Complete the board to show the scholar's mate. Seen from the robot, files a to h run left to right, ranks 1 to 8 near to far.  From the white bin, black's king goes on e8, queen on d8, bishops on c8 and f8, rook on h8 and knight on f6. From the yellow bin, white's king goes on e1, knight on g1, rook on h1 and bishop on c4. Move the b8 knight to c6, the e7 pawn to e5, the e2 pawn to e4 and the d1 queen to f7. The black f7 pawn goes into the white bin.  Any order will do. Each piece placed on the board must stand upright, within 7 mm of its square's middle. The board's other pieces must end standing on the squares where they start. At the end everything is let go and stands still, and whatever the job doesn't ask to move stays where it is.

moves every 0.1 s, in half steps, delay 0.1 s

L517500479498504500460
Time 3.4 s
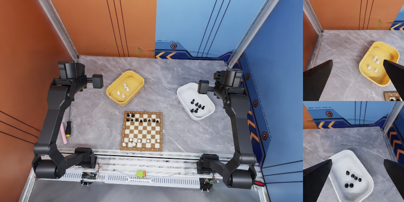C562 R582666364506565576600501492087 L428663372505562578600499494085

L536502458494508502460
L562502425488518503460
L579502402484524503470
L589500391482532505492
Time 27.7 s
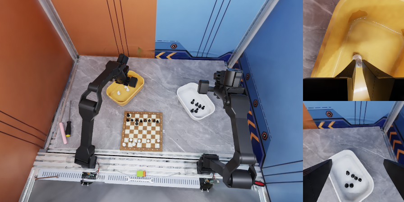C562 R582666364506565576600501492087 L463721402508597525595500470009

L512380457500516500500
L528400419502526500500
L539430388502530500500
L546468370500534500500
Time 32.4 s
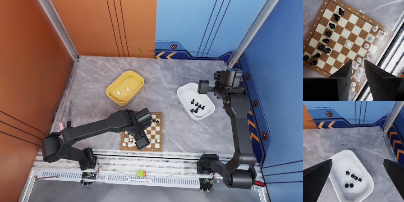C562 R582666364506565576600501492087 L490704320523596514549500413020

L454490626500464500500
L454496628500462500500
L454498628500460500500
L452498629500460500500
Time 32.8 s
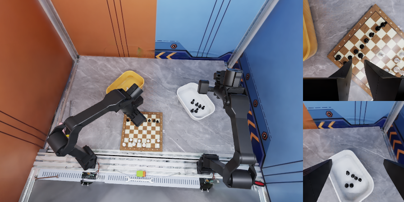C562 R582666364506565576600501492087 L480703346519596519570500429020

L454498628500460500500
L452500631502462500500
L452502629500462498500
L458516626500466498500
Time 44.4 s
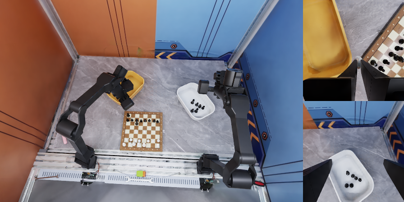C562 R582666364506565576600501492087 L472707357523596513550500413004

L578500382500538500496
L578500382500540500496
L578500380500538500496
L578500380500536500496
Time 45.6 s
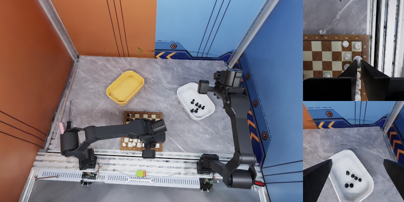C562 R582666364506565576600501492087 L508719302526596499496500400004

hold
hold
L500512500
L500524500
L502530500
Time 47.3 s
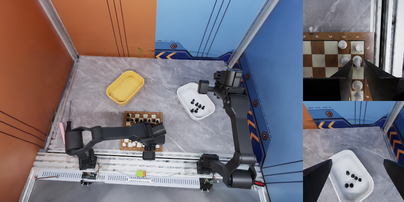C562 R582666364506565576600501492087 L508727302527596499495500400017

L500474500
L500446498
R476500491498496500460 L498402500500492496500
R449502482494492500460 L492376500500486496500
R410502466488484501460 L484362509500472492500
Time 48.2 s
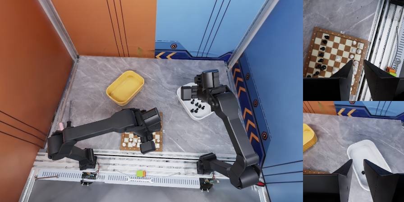C562 R552666354490576564599500515021 L500685309535593511529500404017

R369502450472460493500 L400454577507444484500
R369506450471460489500 L390482584509440484500
R371510450471460487500 L390494586511438485500
R378534456471460487500 L388500586511438485500
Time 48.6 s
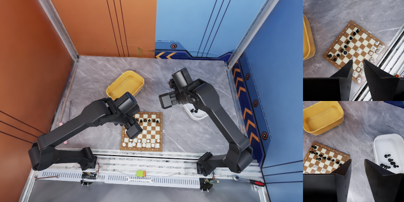C562 R525667344481588544591499541021 L479679325536588532565501424017

R384558464473458485500 L388500586513438487500
R403590479477460483500 L388500584515442489500
R419608488479462483500 L388500584516444491500
R442624499481468485500 L386498586516446493500
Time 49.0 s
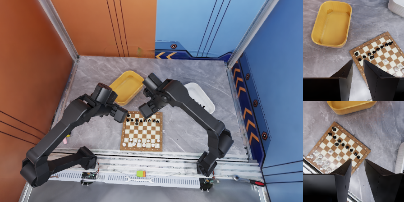C562 R505684338482596522577500564021 L456679343525581553591500458017

R454630504483470485500 L386496586514450495500
R466626510489478489500 L392496579512458497500
R477622513494484492500 L398498575510464498500
R485592511498492496500 L423500558508476500500
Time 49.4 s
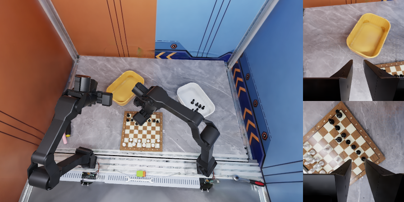C562 R499709340487599511566500576021 L435679359508575565599500488017

R490568506 L446498543506486500500
R496530504 L475498519502494500500
R498510502 L492498506
hold
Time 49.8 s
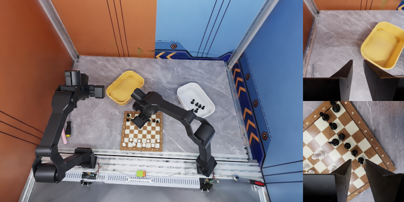C562 R498718340488599510564500577021 L428679364504574567600500494017

hold
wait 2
R498514498
R494526496
R494534496502500502500
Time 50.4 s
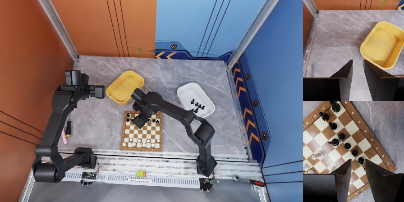C562 R497720340487599510564500577021 L428679364504574567600500494017

R494536498
R496532500
R496528502
R496520502
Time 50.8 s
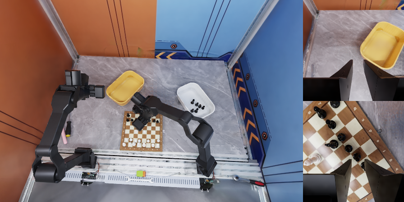C562 R496727340486598511564500577021 L428678364504574567600500494017

R498516502
R498510502
R500508500
R498504502500500500479
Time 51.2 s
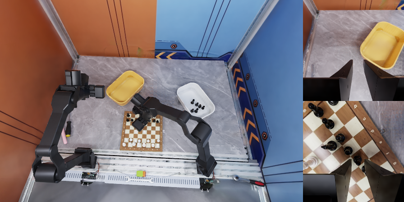C562 R496729340486598511564500577021 L428678364504574567600500494017

R500504500500500500479
R500500500500500500494
R500502500
hold
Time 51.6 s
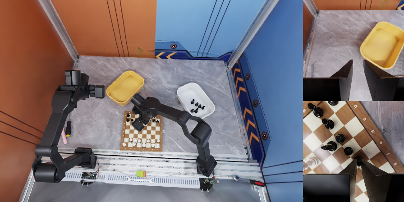C562 R496729340486598511564500577006 L428678364504574567600500494017

hold
hold
R502482498500504500496
R502464496500506500496
R499460470500524502496
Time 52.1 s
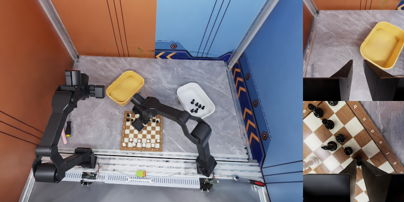C562 R496726340487599511566500575006 L428678364504574567600500494017

R497466444498542502496
R499484442498538500496
R500496454498524500496
R501500478500508500496
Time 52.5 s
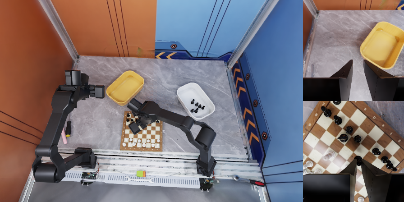C562 R496722330490599513581500559006 L428678364504574567600500494017

R500498494
hold
hold
hold
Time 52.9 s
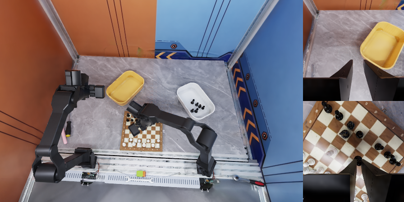C562 R496722329490599514582500558006 L428678364504574567600500494017

hold
R500510500
R498522500
R500528500
R500526500
R500522502
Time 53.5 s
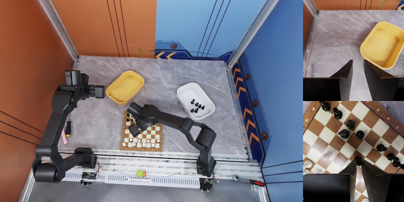C562 R496726329490599514582501558006 L428678364504574567600500494017

R500518500
R500512500
R500508500
R500504500500500500514
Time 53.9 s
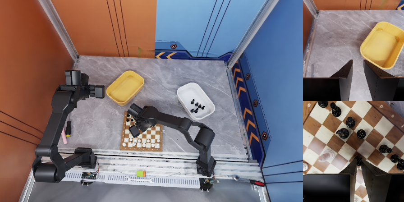C562 R495729329490598514582501558006 L428678364504574567600500494017

R500504500500500500513
R500502498500500500512
hold
hold
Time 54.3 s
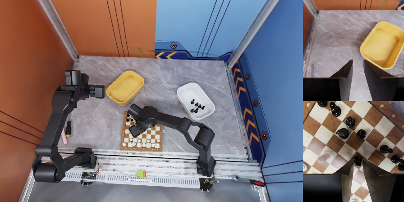C562 R495729329490598514582501558018 L428678364504574567600500494017

hold
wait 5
R502468500502498500500
R504436502502496502500
R532432534508486506500
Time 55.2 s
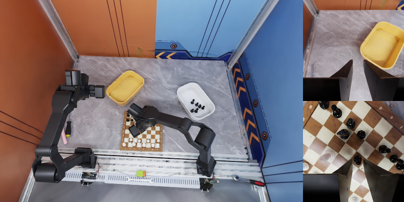C562 R496723329489598515581500559018 L428678364504574567600500494017

R565448563512478507500
R547498560510482505500
R514540533506490504500
R496538508
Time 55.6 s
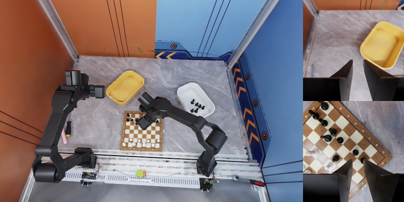C562 R503721339483597519574500567018 L428678364504574567600500494017

R498512502
hold
hold
hold
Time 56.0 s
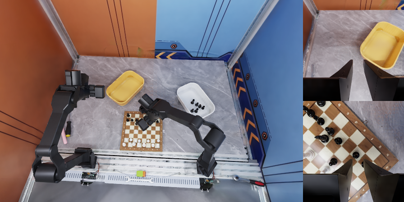C562 R504723339483597519574500567018 L428678364504574567600500494017

hold
R498510502
R496520504
R494526504
R494524504
R496520504
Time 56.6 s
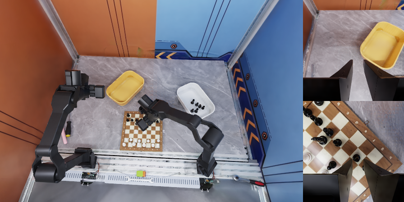C562 R503727340482596520574500568018 L428678364504574567600500494017

R498516502
R498510500
R498506500
R500504502498500500482
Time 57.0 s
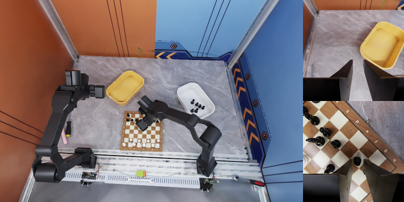C562 R502729341483597519574500568018 L428678364504574567600500494017

R500504500498500500482
R498500500500500500495
hold
R500502500500500500495
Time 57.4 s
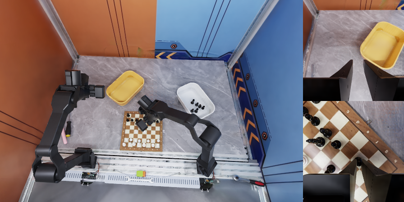C562 R502729341482597519574501568006 L428678364504574567600500494017

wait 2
R502476500
R502450500
R514410509500506500495
R531388516500514502496
R564400541502522502496
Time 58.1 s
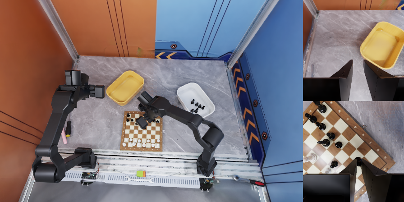C562 R505714342483597519576501565006 L428678364504574567600500494017

R591426560502526500496
R608460571500530500496
R612478573500530500496
R614494576500532500496
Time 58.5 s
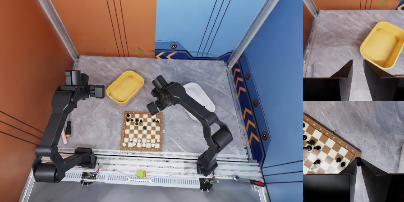C562 R525704355488597522588500548006 L428678364504574567600500494017

R614496576500532500495
R612504575500532500496
R612506575502532500496
R606526571502530500495
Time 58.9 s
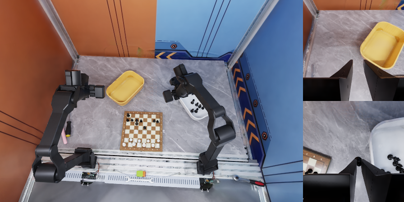C562 R548705370493597524596500527006 L428678364504574567600500494017

R604544571500528500495
R575576552500522500495
R546596536500518502495
R517586515500510502495
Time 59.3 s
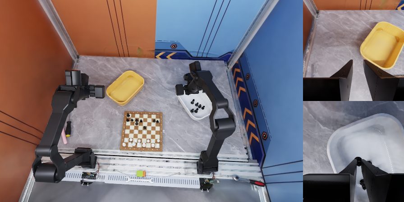C562 R563719380497597525599500511006 L428678364504574567600500494017

R504562506
R500526502
R500508502
hold
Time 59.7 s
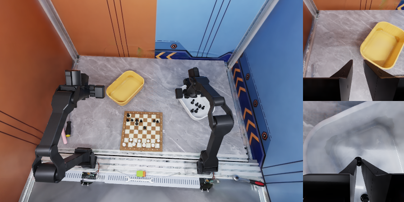C562 R564727381497597525600500509006 L428678364504574567600500494017

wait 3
R498508502
R496516502
R496520502
R498520502
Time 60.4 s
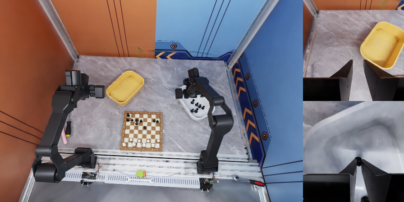C562 R564729381497597525600501509006 L428678364504574567600500494017

R500516502
R500514500
R500510498
R500506500
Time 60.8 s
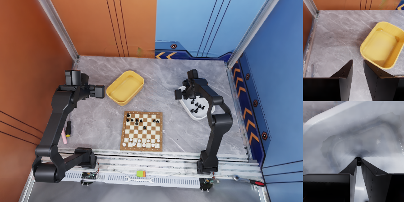C562 R564732382497597526600501509006 L428678364504574567600500494017

R500504500500500498514
R500506498500500498513
R500504498500500500512
hold
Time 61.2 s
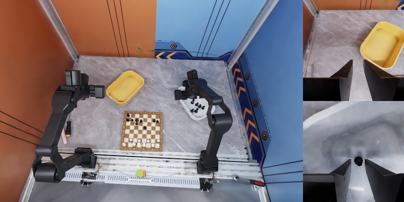C562 R563732381497597526600500509015 L428678364504574567600500494017

hold
hold
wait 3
R500476500
R502454498500498500500
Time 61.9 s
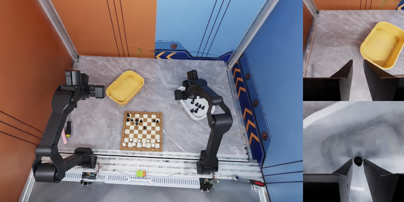C562 R564731381497597526600500509018 L428678364504574567600500494017

R511418489500476498500
R525396479500456498500
R558424453500438496507
R585464430498430496507
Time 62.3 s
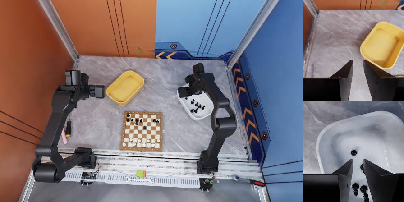C562 R569714377491596525594500534021 L428678364504574567600500494017

R581520440498436496500
R564554455500444498500
R527564481500466500500
R504552500500484500500
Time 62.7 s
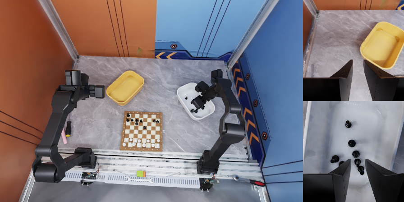C562 R582721368483597519574500567024 L428678364504574567600500494017

R494528506
R498510502
hold
hold
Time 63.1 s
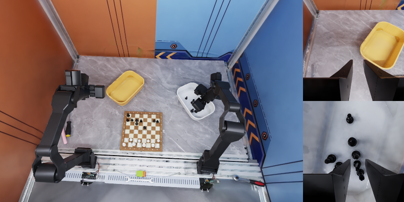C562 R581724369482597519573500568024 L428678364504574567600500494017

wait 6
R498510500
R494520502
R494524504
R494524506
R496520504
